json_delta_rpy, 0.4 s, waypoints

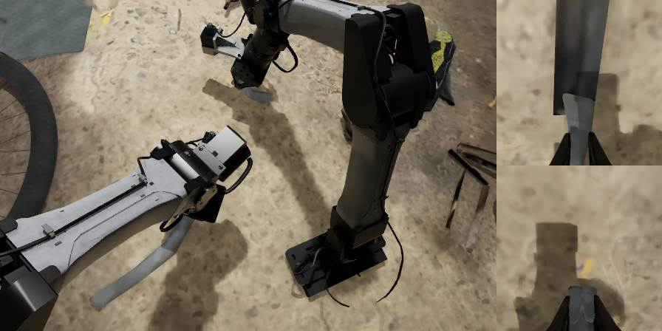R 410 -277 33, 14 15 -98, 72 -70 -1, 23. L 183 -81 34, 13 -10 -99, -64 -77 0, 19. Camera 2 4 715, 29 -29 -91, -39 -90 16

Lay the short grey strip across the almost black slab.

{"right": {"rotation": {"roll": -0.1, "pitch": 0.1, "yaw": 0.0}, "grip": 0.19}, "left": {"position": {"x": -4.0, "y": 4.5, "z": -6.3}, "rotation": {"roll": -3.4, "pitch": -4.2, "yaw": -0.3}, "grip": 0.47}}
